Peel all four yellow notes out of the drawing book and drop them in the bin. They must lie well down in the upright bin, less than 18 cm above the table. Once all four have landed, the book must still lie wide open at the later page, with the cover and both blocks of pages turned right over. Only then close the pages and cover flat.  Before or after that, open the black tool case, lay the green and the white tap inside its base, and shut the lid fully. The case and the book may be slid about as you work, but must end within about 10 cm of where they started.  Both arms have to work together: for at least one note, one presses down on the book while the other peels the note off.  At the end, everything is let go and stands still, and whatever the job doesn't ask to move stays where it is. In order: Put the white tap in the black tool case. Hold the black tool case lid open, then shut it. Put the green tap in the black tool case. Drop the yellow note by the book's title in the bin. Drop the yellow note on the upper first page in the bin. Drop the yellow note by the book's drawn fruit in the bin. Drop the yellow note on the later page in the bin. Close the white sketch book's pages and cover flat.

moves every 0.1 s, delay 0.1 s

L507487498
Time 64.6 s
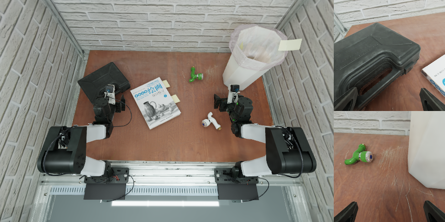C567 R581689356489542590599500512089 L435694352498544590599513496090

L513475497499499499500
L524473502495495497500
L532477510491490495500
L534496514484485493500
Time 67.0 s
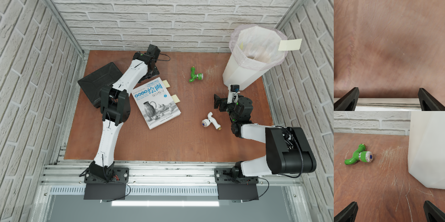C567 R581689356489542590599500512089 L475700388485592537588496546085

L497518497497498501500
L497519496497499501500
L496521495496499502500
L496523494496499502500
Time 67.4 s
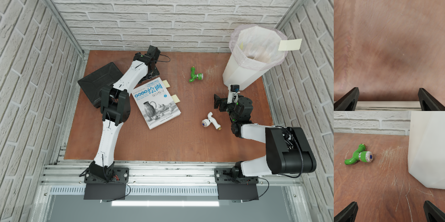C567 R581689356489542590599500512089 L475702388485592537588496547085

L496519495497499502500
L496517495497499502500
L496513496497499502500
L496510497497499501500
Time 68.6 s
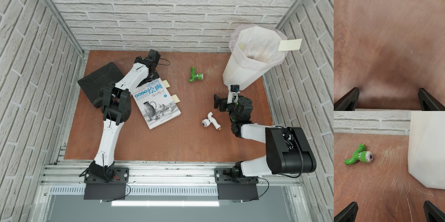C567 R581689356489542590599500512089 L474708386484593534588498547085

L499498501
L500497501
L501497501
L501497502
L501498502
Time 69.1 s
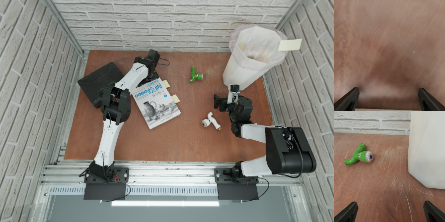C567 R581689356489542590599500512089 L474708386483593533588499548085

L501499501
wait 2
L501501501501500500500
L501501502502499500500
L501502498
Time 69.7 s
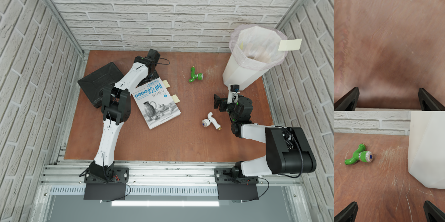C567 R581689356489542590599500512089 L474707387484593534588498548085

L502503494
L506502488
L500500500500500500500
L500500500
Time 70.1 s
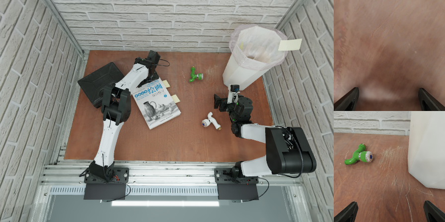C567 R581689356489542590599500512089 L474709386483592534587498549085

hold
L502500499
L502502498
L502502498
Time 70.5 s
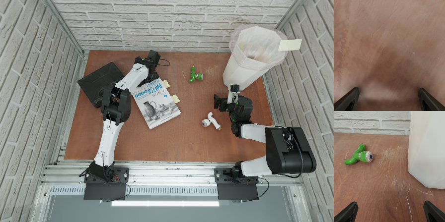C567 R581689356489542590599500512089 L474709386483592534587498549085

L502502499
L502501499
hold
hold
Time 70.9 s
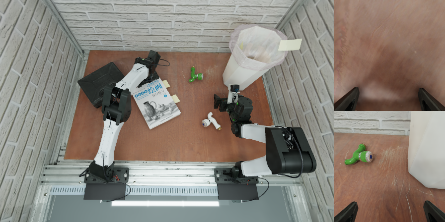C567 R581689356489542590599500512089 L474709386483593533587499549085

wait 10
L500495500
L500490500
L501489498501501500500
L502490494
L505493490
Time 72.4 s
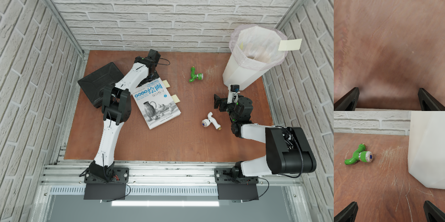C567 R581689356489542590599500512089 L474708386483593533587499548085

L507492488
L514488486502503500500
L519488482501504500500
L525489478500506500500
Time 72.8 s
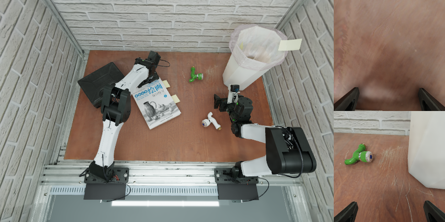C567 R581689356489542590599500512089 L474709385483592535587498548085

L530491475499507499500
L533492472499508499500
L534494470498508499500
L535496469498509498500
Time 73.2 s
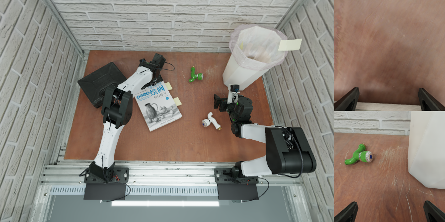C567 R581689356489542590599500512089 L481707381483591538590499544085

L534498467497509498500
L533499466496509498500
L534501464495509498500
L533502463495509498500
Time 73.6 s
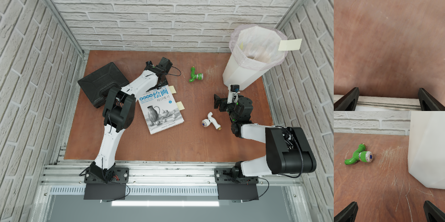C567 R581689356489542590599500512089 L488705376485590541593499537085

L533503461495509498500
L531504460494509497500
L530506459494509498500
L529507459493509498500
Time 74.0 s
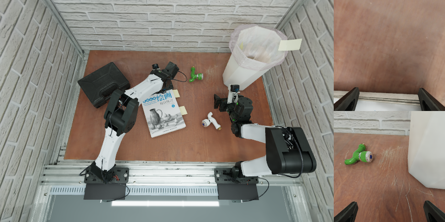C567 R581689356489542590599500512089 L495704371487589543595499532085

L528508459493508498500
L521494466492507498500
L514480472492505498500
L500471476494502498500
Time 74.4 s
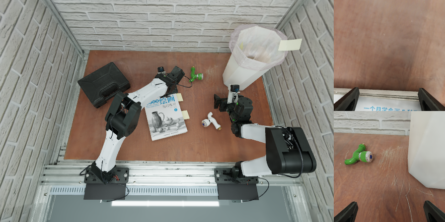C567 R581689356489542590599500512089 L501703365489590543596499526085

L489464478497500500500
L474465481504498501500
L463470484509496502500
L456477486512494504500
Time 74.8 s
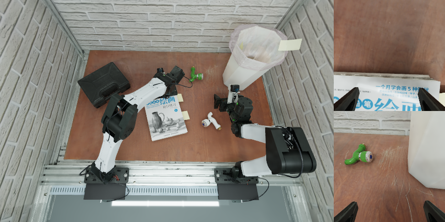C567 R581689356489542590599500512089 L496698357488592538597502525085

L456479494515493504500
R499500490498497499500 L455480499517492504500
R498500481496495498500 L454479500518492503500
R497501472494492498493 L455478500519492503500
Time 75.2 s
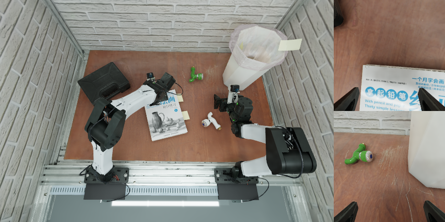C567 R581689354488543589599499513089 L483697351481587544595505531085

R496501469493491498493 L455477501520492504500
R495506467492490497493 L456478500520492504500
R493510465490489497500 L456479499519493504500
R493512464489488497495 L455479499519493505500
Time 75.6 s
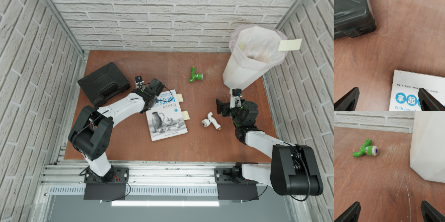C567 R581686346483546587598497520080 L469696348474581553592505538085

R494511464489488497500 L454478499519493505500
R493512463489488498494 L455479498519493505500
R492513462488488498500 L455480497519492505500
R491515461487487498494 L455480497519492505500
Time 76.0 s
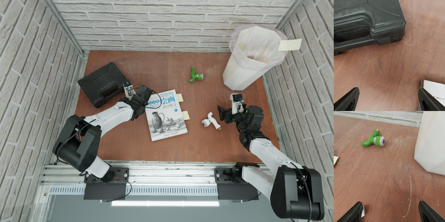C567 R580686337477552583596496529074 L455694345466572560590505544085

R492515461487487498500 L455480497519493505500
R491515460487487498495 L454479496519493506500
R491514459487487498500 L455479496519493506500
R490513459488487499495 L456479496519493506500
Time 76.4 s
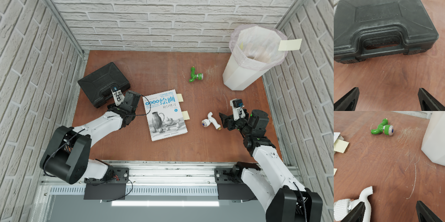C567 R580686329473558577593495537068 L443693342459565565586505550085

R491512461488488499500 L459479496518493506500
R491511470490490500500 L470480498516495504500
R491509474491491500500 L475480500515496504500
R492506478492492500500 L477482500514497503500
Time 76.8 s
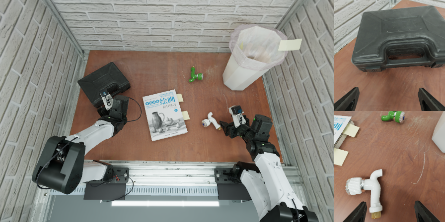C567 R579689319468565569589496545064 L431692339452555569583503555085

R493502480494492500500 L477483498513496503500
R494499483496493501500 L480484498512497503500
R494497487497494501500 L485484499511498502500
R494496489497494501494 L487485499510498502500
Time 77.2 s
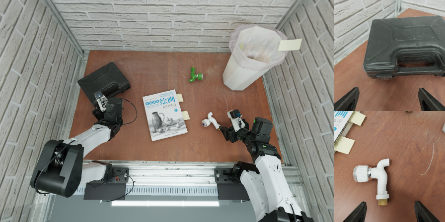C567 R578690315466569564587497549064 L425691339449550570582503558085

R494495491498495501494 L488486498509498501500
R495494492499495502500 L489487498509498501500
R495495492499495502500 L489488497509498501500
R495495492498495502500 L490489497509499501500
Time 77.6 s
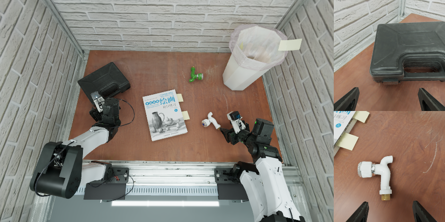C567 R578690312465570563586497551059 L422690338447547570580502559085

R494495494499496502500 L493489498508499500500
R494494496500497502500 L496488500507500500500
R495494498500497502500 L498488501507500499500
R495495498500497502500 L498489500507500499500
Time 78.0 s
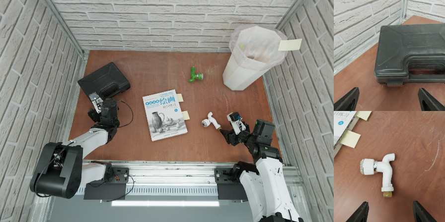C567 R578690311464570562585497552059 L420690337446545571580503560085

R496495498500498502500 L498489500507500499500
R495495499500498502500 L499489500506500499500
R496495499 L499491500505500499500
R497496500 L499495500503500500500
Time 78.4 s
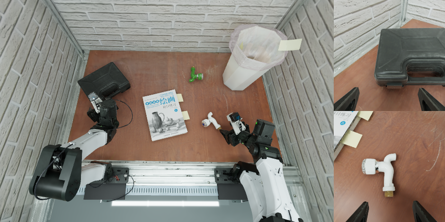C567 R577689311463570561585498553059 L420687338446542573580499560085

R499498500
hold
hold
hold
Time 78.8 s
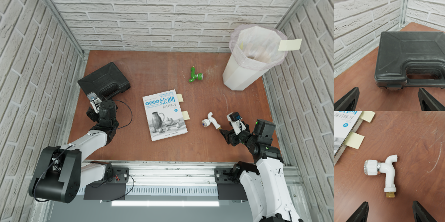C567 R577689311462570561584499554059 L419687338446541573580498560085

hold
R496511507 L500511504502500502504
R492521513 L499521508505501504500
R490531517500500500492 L495524512505501504500
R492537518499502499492 L491515517506500503500
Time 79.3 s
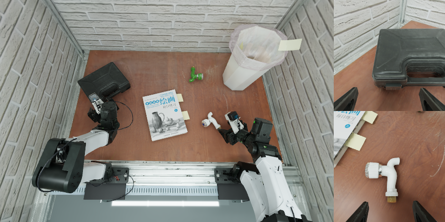C567 R574693312459570558582501557055 L419696338446542573581503559088

R496531520502504498495 L489498524509500501500
R498523522505504498500 L491494526509501500500
R499518521507504498500 L492496528507502500500
R499516520507504498500 L492499527505502500500
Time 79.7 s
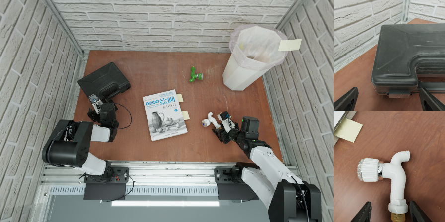C567 R571704316459573555582504557051 L414698343444537574580500560088

R500510515506504498500 L496500520503502500500
R503505510505504498500 L499499514503502500500
R504500506505503498460 L502498509502502500495
R504502502503503498460 L502499507501501500495
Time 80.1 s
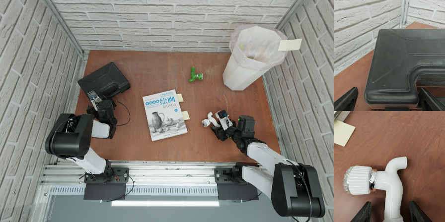C567 R570706320459570558583501556032 L413698346445536575580499560086

R503504499501503498469 L501499506501501500495
R503505498500502499475 L501500506501500500495
R503505498500502499475 L501500505500500500495
R502505497499502499475 L501501503500500500495
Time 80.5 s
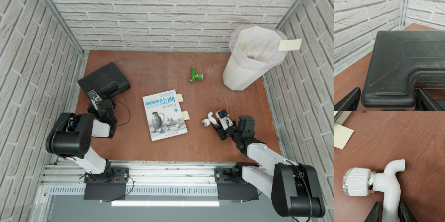C567 R570705320460569560583500556026 L413697347445535576581499559080

R502505497 L501500501500500500495
R502505496 L501501500499500500495
R501505496 L501501500499500500495
R501505496 L501501500500501499495
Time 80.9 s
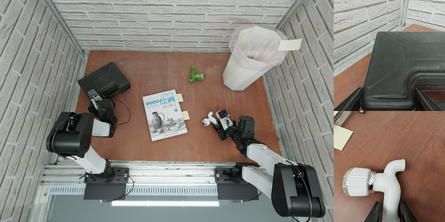C567 R571705321461569561584499555026 L413697348445535576580499560073

R501504496 L501502500500501499495
R501504496 L501502500500501499495
R501504496 L501501500500500500508
R501504496
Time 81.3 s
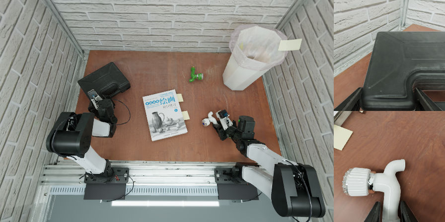C567 R571705321461569561584499555026 L413697348444535576580499560073

R501494496
R501486496
R500480498
R498480502
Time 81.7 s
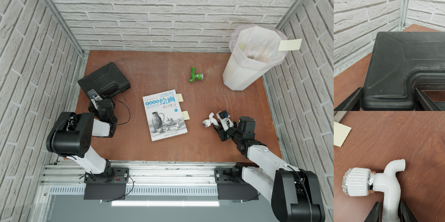C567 R572705318464573559585500553027 L413697348444535576580499560073

R496476508503498502490
R495472512506497502490
R495470514507497502490
R495468516508497503490
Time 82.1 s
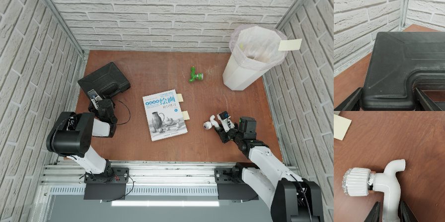C567 R572704315465576555586502552027 L413697348444534576580499560073

R494467517509497503490
R494467517510497503490
R494466517510497503490
R494468518510497503490
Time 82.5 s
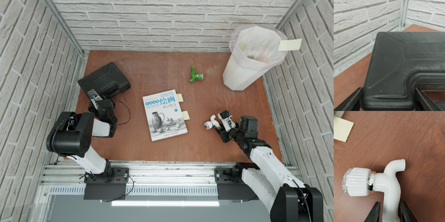C567 R573702315465577554586502552027 L413697348444534576580499560073

R494470519510497503490
R494473518510497503490
R494474518511497503490
R494473519511497503490
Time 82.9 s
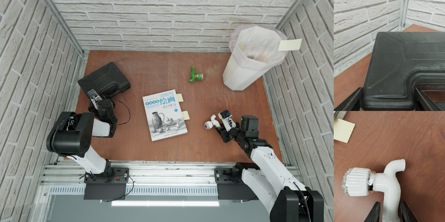C567 R573701315465577553586503552027 L413697348444534576580499560073

R494473520512496503490
R494475518511497503490
R494482513508497503490
R496490507505498502490
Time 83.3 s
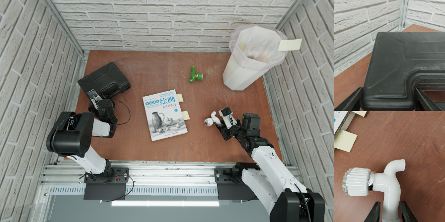C567 R572696318464573558585500553027 L413697348444534576580499560073

R497495504503498501490
R499498502
hold
hold
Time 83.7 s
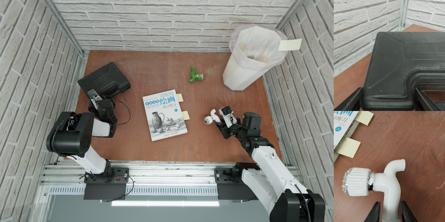C567 R571694320461570560584500555027 L413697348444534576580499560073

hold
hold
R488494501500500501490 L501503496498501499500
R475487502 L502506492497502499500
R465480504501499501490 L505514481492505499500
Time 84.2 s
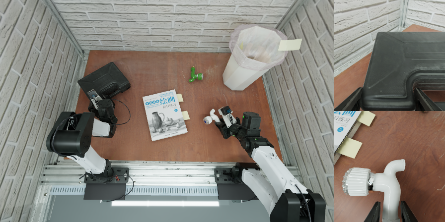C567 R567693319459570558582500558027 L413697348444534576580499560073

R466477506501502501490 L509521471488507498500
R470480507501505501490 L513521462484510497500
R471483507500506501490 L516520458481512496500
R470488508500507501490 L516514460481512496500
